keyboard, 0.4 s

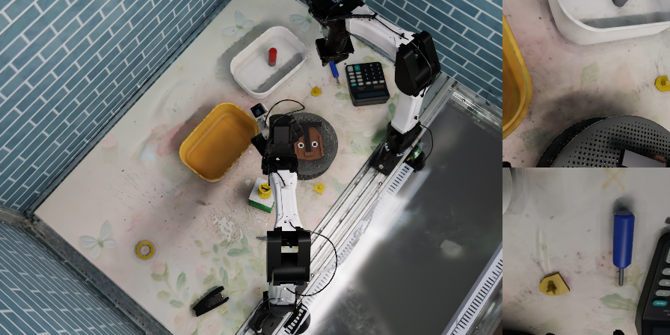R 245 1309 706, 0 100 -7, 98 2 21, 33. L 74 1280 480, -1 72 70, 84 -37 39, 93. Camera 1417, 0 96 27, 100 0 0

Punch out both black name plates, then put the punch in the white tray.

R> d19 f12 w18 i1 q1 l1 x2 L> d37 f16 s22 i3 e6 j7
